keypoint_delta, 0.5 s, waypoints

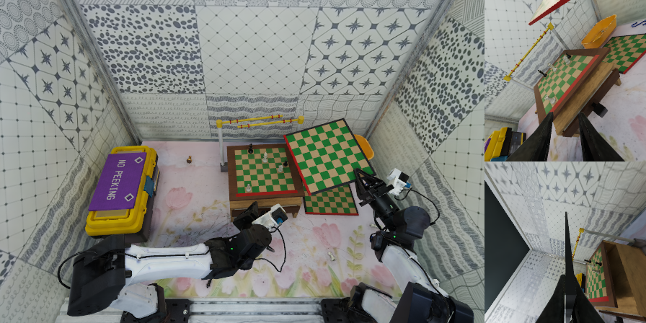R 351 573 422, -45 -20 87, 6 97 25, 6. L 56 665 348, 28 30 91, 65 64 -41, 35. Camera 879, 1 78 63, 100 -1 0

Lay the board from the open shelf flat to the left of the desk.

R432428477444465434440450441 L457467471580406471552477492
